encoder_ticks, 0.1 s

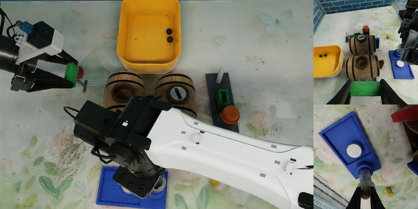R joints 63 114 95 -71 3 4, 184 26 103, 5 -2 -100, 85 -52 5, 15. L joints 1 107 94 -81 58 99, 343 169 221, -1 -85 -53, -99 7 -8, 44. Camera 11 4 730, 46 0 -89, 0 -100 0
2763,3340,3130,1240,2087,2093,15,2065,3268,3122,1131,2707,3179,44

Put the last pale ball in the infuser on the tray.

2755,3289,3081,1234,2055,2081,10,2065,3268,3122,1131,2707,3179,0
